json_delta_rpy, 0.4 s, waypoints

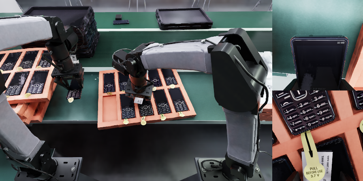R 279 -9 43, 15 -5 -99, -21 -98 1, 56. L 299 267 98, -12 -2 -99, 14 -99 0, 55. Camera -76 3 548, 61 1 -79, 0 -100 -1

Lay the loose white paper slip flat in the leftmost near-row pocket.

{"right": {"position": {"x": 1.1, "y": 1.3, "z": -2.3}, "rotation": {"roll": 0.0, "pitch": 0.1, "yaw": -0.1}, "grip": 0.50}, "left": {"position": {"x": -0.1, "y": 0.0, "z": -0.1}, "grip": 0.48}}
